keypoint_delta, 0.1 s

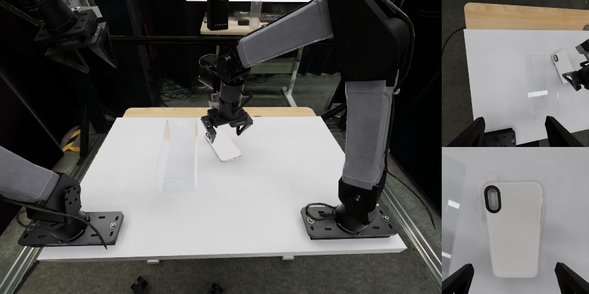R 19 416 476, -7 99 8, 91 3 42, 92. L -267 184 445, 19 93 33, 98 -19 -3, 67. Camera 473, 1 70 71, 100 -1 0

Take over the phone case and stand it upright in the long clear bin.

R493516498507503484515499489 L500500500496501500504499500
